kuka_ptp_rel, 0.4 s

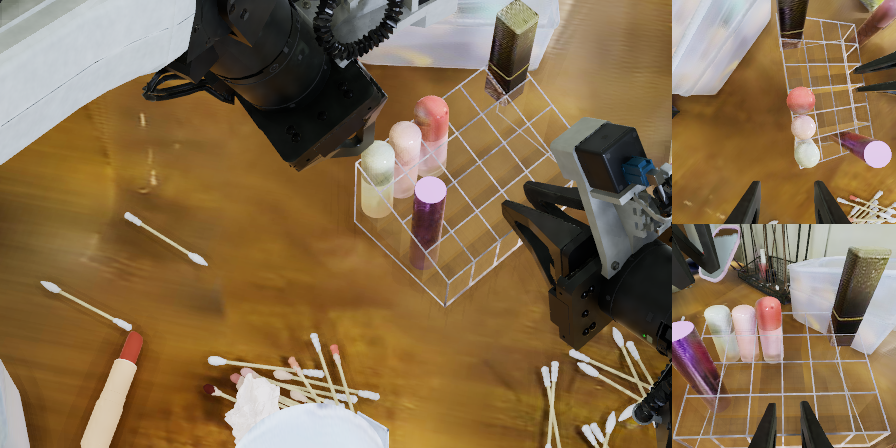R joints 6 126 50 55 -47 -17, 451 -57 47, 55 80 -24, 82 -57 2, 17. L joints -16 113 92 -45 11 25, 442 70 116, 33 -29 -90, -69 -73 -2, 37. Camera -14 -44 765, 50 13 -86, 25 -97 0

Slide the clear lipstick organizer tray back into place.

R: PTP_REL {A1 -0.14, A2 0.14, A3 0.12, A4 0.59, A5 -0.11, A6 0.03}
R: GRIP(8.5)
L: GRIP(37.4)
